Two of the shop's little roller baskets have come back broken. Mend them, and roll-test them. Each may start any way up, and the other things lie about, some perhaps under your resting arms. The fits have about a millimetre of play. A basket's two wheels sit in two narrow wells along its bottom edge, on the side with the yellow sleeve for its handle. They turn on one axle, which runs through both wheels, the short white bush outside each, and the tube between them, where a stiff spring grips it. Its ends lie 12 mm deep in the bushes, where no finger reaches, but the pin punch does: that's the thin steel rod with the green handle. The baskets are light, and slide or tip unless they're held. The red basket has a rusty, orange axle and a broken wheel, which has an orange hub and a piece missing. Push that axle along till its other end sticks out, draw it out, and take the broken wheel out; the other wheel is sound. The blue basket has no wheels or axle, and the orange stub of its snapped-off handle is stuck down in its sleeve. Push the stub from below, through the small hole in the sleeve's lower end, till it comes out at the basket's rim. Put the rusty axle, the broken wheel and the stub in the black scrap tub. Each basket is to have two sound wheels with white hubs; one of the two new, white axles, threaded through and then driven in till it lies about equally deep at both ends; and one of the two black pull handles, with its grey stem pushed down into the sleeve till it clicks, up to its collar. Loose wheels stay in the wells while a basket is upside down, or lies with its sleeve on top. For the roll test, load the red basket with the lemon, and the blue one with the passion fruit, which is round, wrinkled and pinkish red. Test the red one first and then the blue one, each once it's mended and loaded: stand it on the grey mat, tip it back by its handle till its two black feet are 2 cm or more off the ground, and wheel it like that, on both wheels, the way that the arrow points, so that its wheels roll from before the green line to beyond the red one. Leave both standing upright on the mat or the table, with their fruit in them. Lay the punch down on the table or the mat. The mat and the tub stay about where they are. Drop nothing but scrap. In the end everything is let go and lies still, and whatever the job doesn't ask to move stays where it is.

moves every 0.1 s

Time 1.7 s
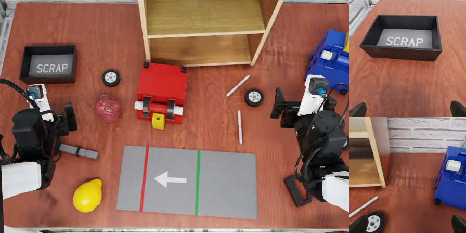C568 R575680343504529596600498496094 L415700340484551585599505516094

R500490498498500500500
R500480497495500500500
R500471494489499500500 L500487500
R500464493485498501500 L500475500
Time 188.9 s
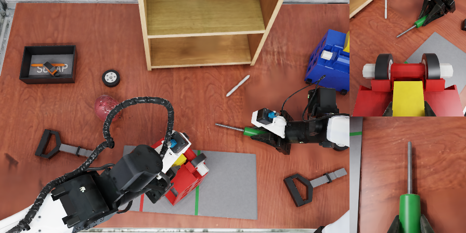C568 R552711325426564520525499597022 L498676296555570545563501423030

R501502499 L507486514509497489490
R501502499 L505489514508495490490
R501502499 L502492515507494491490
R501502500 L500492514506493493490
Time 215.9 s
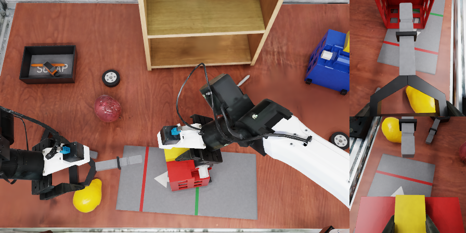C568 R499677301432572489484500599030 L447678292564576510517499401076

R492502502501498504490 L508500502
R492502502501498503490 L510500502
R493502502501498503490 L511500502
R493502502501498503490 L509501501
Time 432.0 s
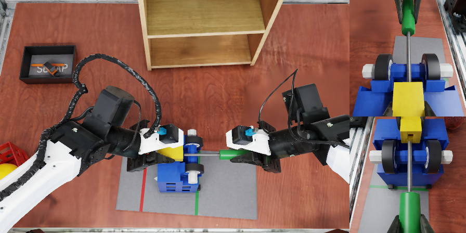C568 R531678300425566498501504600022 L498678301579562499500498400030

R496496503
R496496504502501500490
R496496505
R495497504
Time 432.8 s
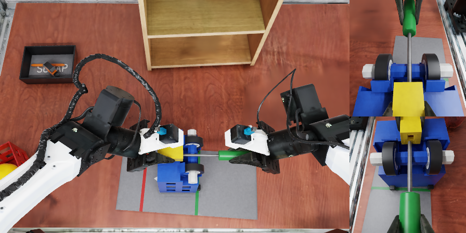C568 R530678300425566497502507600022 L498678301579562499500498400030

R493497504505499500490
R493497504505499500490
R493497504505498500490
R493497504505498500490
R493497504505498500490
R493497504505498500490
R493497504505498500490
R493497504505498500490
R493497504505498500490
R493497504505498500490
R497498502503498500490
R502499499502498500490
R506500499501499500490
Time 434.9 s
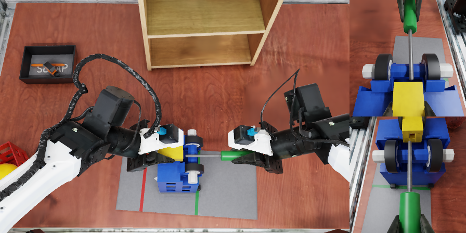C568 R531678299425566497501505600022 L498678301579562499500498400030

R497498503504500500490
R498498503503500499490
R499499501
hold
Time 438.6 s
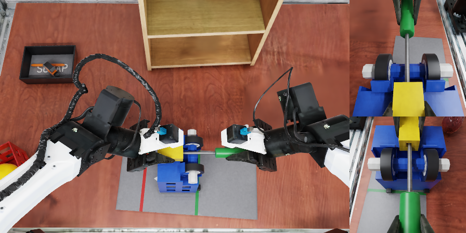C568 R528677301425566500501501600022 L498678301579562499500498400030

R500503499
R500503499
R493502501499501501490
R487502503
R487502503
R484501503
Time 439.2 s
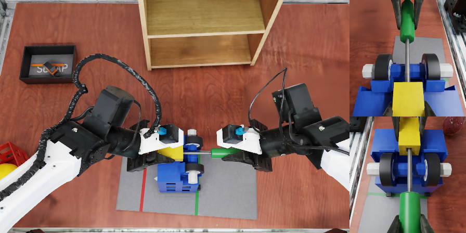C568 R525677301424566499501502600022 L498678301579562499500498400030

R487501503
R488501502
R491501502
R491501502
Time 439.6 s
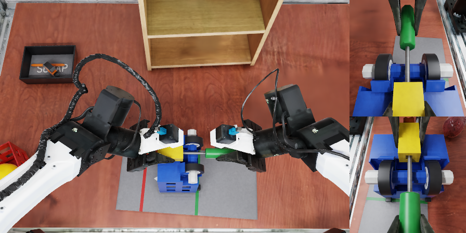C568 R522677300424566499501502600022 L498678301579562499500498400030

R491501501
R489501501
R489501501500499500490
R492502501
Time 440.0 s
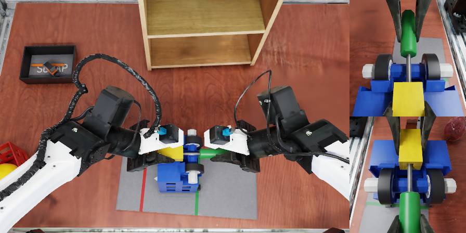C568 R519677300424565499501502600022 L498678301579562499500498400030

R497502501
hold
hold
hold
R514500501
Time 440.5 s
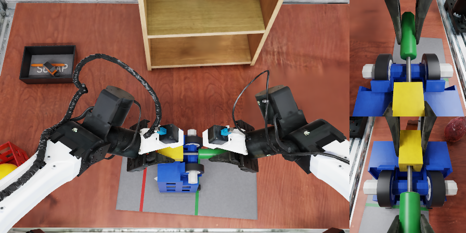C568 R519677300424565499500502600022 L498678301579562499500498400030

R528500500
R537500498
R538499496
R534499496501499497490
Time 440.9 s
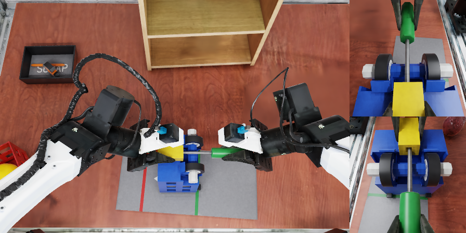C568 R527677301423564498501504600022 L498678301579562499501498400030

R523499496501499497490
R520498496501499497490 L500501499
R519497496501499497490
R518496496 L499501499
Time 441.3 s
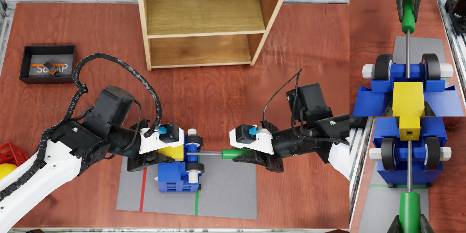C568 R533678300424565498501504600022 L498678301579562499501498400030

R515494497
R514493497
R513493497 L499500499501501500490
R513493497
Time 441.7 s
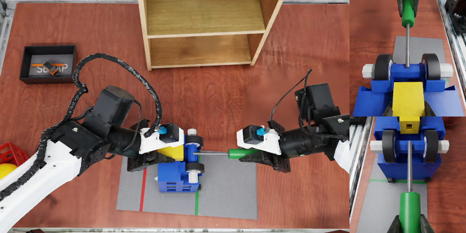C568 R536679300424565499501503600022 L498678301579562499501498400030

R511493497
R508493498
R505492499
R503492499
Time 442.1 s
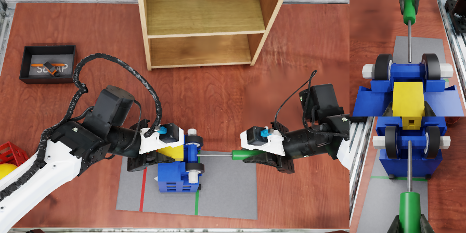C568 R538679300425566498500503600022 L498678301579562499501498400030

R503493500
R503493500
R503493500
R503494500
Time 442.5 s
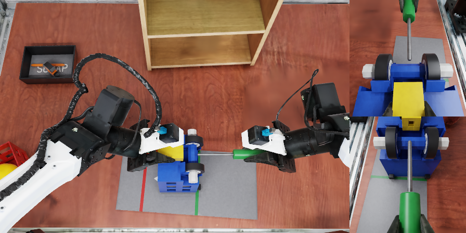C568 R538678300425566499500502600022 L498678301579562499501498400030

R501496499
R500498499
hold
hold
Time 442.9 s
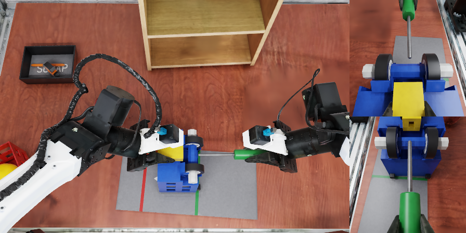C568 R539677300425566498500503600022 L498678301578562499500498400030

hold
hold
R510495503501501500490
R521491506501502500490
R533489510500503500490 L499500500500500500524
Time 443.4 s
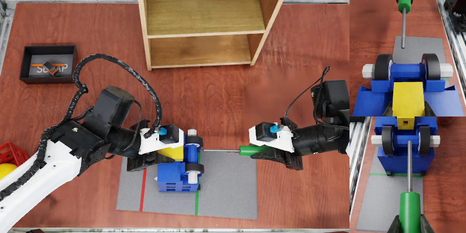C568 R541675302425566501502501600022 L498678301578562499500499400030

R537490509499502500490 L499500500500500500524
R536494505497501500490 L500500501500500500521
R533502506496501500490 L500500508503498501500
R532508509496502500490 L500501509504498501500
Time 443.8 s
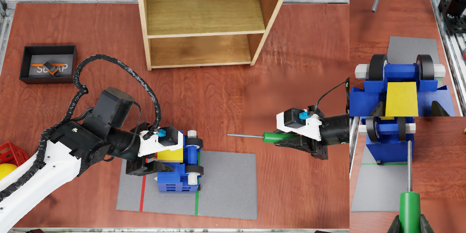C568 R556672309426566508509498600022 L498678299579561495498494400052

R530513512496502500490 L500500508504498501500
R521523515497503500490 L500500507503498501500
R513532517498504499490 L500500507503498501500
R507537518498505499490 L500500507503498501500
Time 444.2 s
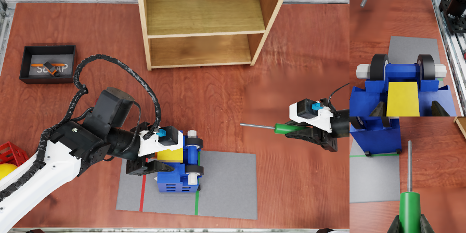C568 R563676315426566512514498599022 L498678299579561496498495400052

R500544517498506499490 L495496506503499501500
R493549516497506499490 L490492505
R489548515497506499490 L487489503
R483548516498506499490 L478479503
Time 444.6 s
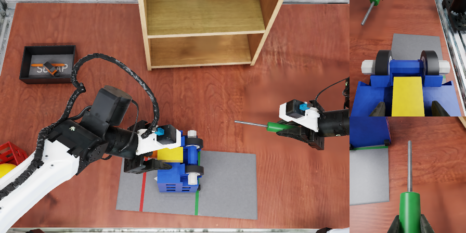C568 R561688320427567515518498598022 L495678301577564498500496400052

R480547515498506499490 L473469500501501500500
R479546514498506499490 L473462498
R483543512498505499490 L475459494503505501492
R488539509498505499490 L480458493506507501492
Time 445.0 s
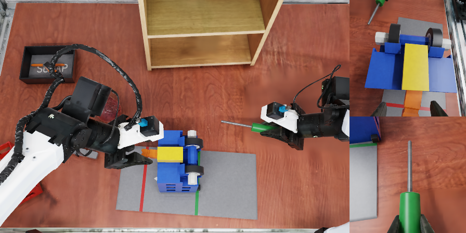C568 R555700324427566517521498598022 L484675302570571498506492401047

R492534506499505499490 L484460493507508502495
R494527503498504499490 L489466494507508500500
R496523500498503499490 L495475495506507497500
R498520499498502499490 L500482496506506495500
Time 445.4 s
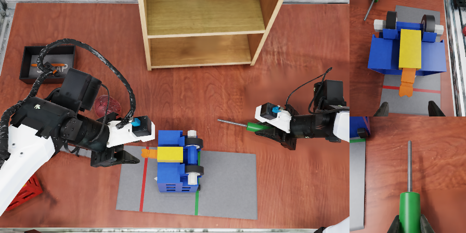C568 R554705326428566520524497597022 L478673301563577496504492400045

R498520495497501499490 L503485498507506493500
R498520493496501499490 L505486500507505492500
R498519492496501499490 L505487500507505492500
R498519491496501499490 L506487501507505491500
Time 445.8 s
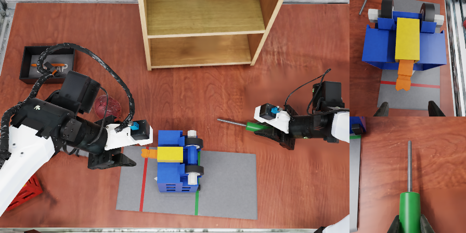C568 R554707327428566521524496597022 L476675300561579495503492400045

R498519491495501499490 L507486502507505491500
R498518491495501499490 L508484503507505490500
R498516491495500499490 L510481504508504490500
R497514491496500499490 L511480504507504490500
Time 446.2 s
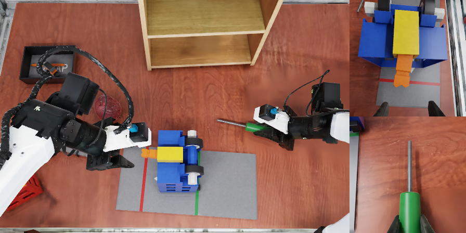C568 R554708327428566521525496597022 L475676300560580495502492400045

R498514490496500499490 L512480504507504489500
R498513491496500499490 L512479504507504489500
R498513490495500499490 L512479504507504489500
R498512491496500499490 L512479503506504489500
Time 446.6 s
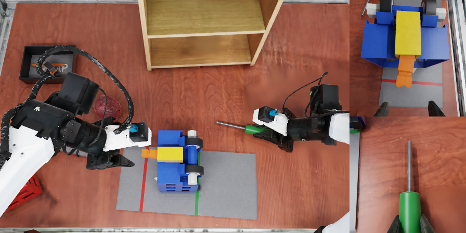C568 R553710325428567519524498597022 L475676300560580497501495400045

R498507494 L511480501505503490500
R499503498 L510484500503503492500
R500502498 L508488500501502494500
R500502498 L505492500500501496500
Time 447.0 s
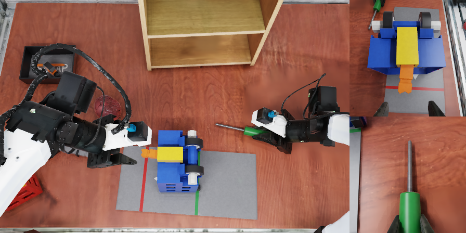C568 R553711325428567519524499597022 L477672301565576498499498400045

R500502498 L503496500
R501502498
R501502498
R501502498
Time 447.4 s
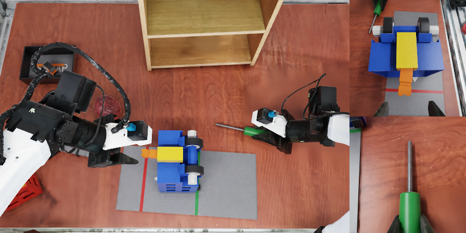C568 R553711325428566519525499597022 L478671301567574498498498400045

R501502498
R501502498
R501502498
R501502499
L502504500
L504506500
R501502499499500499524 L506508501500500500500
R501502500499500499524 L507511500
R500501500500500499521 L507514498500500501500
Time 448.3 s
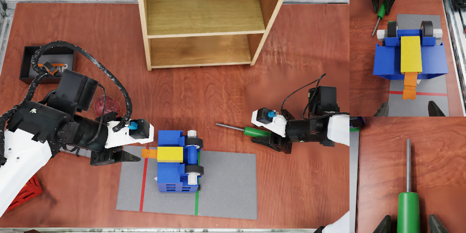C568 R553711325428567520525498597044 L480671302568573500499501400045

R500501498 L507517497
R500501498 L506517497
R500501498 L506516499499498501500
R508494495 L506517499
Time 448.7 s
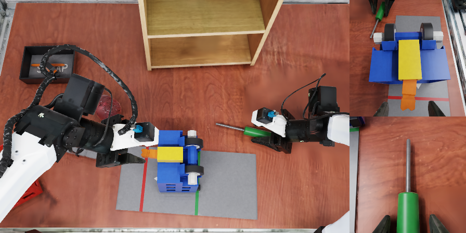C568 R553711325428567520525498597045 L482673301569573499498501400045

R515488494 L505517499
R519483492 L504515499
R516482497 L501513500500499503500
R514479502 L500514499499499503500
